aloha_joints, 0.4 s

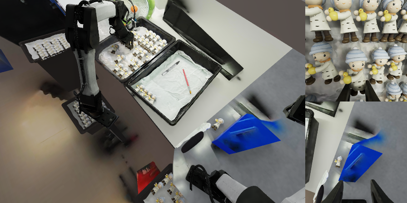R joints -13 77 99 -85 -7 -11, 272 -352 314, 46 1 -89, 0 -100 -1, 43. L joints 18 121 97 -60 16 26, 421 399 74, 19 -23 -96, -18 -96 20, 23. Camera -84 -76 715, 37 23 -90, 53 -85 0
[0.311, 2.103, 1.686, -1.045, 0.280, 0.457, 0.25, -0.231, 1.345, 1.736, -1.490, -0.119, -0.198, 0.45]

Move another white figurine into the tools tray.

[0.324, 2.115, 1.641, -1.024, 0.323, 0.484, 0.00, -0.231, 1.345, 1.736, -1.490, -0.119, -0.198, 0.45]
